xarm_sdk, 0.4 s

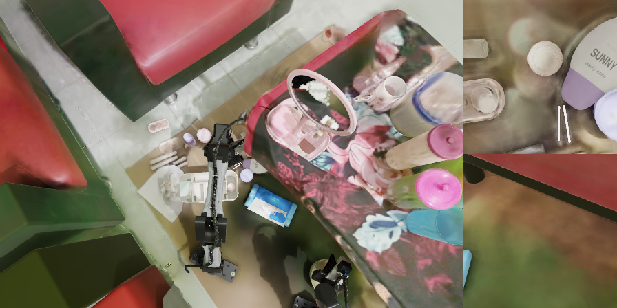R 229 -133 226, 85 1 -53, 1 -100 1, 0. L 451 337 147, 34 -24 -91, -62 -79 -2, 56. Camera 214 249 1222, 20 9 -97, 42 -91 0
right.set_servo_cartesian([228.7, -132.8, 226.2, 179.2, -58.2, 1.4])
right.set_gripper_position(0)
left.set_servo_cartesian([450.8, 337.0, 147.0, -178.6, -24.4, -38.8])
left.set_gripper_position(515)

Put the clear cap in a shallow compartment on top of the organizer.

right.set_servo_cartesian([228.9, -132.8, 226.1, 179.1, -58.2, 1.5])
right.set_gripper_position(2)
left.set_servo_cartesian([542.2, 358.9, 73.1, -175.2, -23.4, -35.2])
left.set_gripper_position(518)
